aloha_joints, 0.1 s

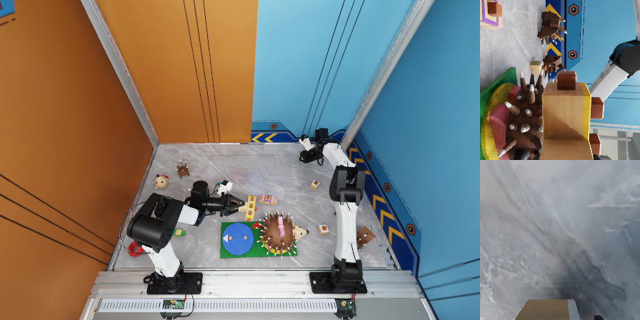R joints -4 148 130 -46 -13 -23, 603 -304 37, 45 19 -87, 38 -92 -1, 43. L joints -18 100 29 51 71 -72, 262 52 133, 1 -99 -11, 0 -11 99, 31. Camera -124 56 884, 65 0 -76, 0 -100 -1
[-0.307, 1.751, 0.514, 0.891, 1.232, -1.248, 0.33, -0.065, 2.581, 2.276, -0.799, -0.220, -0.399, 0.44]

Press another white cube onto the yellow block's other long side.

[-0.307, 1.751, 0.514, 0.891, 1.232, -1.248, 0.00, -0.027, 2.324, 1.940, -0.706, -0.151, -0.259, 0.00]
